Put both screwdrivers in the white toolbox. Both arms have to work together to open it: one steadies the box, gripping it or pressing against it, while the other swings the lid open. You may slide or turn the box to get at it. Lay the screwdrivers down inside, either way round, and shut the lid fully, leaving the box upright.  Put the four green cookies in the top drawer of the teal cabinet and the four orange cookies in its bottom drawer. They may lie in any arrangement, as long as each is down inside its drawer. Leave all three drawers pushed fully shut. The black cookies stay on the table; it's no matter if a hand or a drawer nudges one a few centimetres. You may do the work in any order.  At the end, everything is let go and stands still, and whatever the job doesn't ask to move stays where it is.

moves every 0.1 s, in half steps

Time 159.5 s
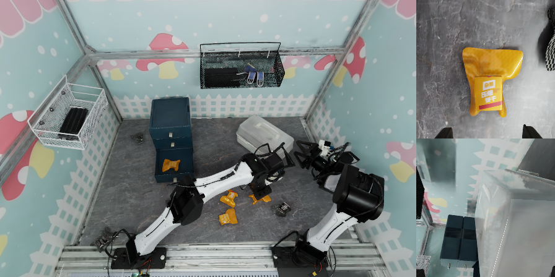C551 R604685385443509581521598503090 L557701338526596509537498407051

L505504497500490506500
L496500499501492504500
L497500501503494503500
L501500503504496501500
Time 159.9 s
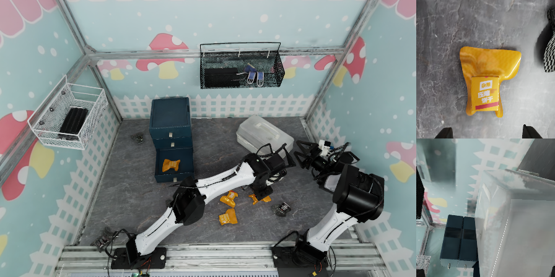C551 R604685385443509581521598503090 L557701337524597508540498408051

hold
hold
hold
hold
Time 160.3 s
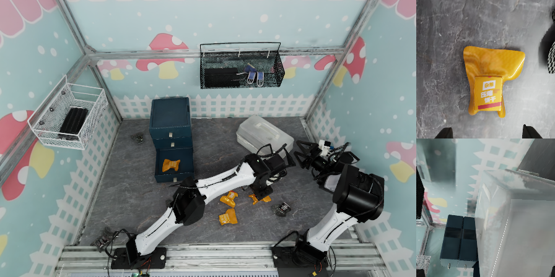C551 R604685385443509581521598503090 L557701338524597510541499409051

hold
hold
hold
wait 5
L507528504500500500513
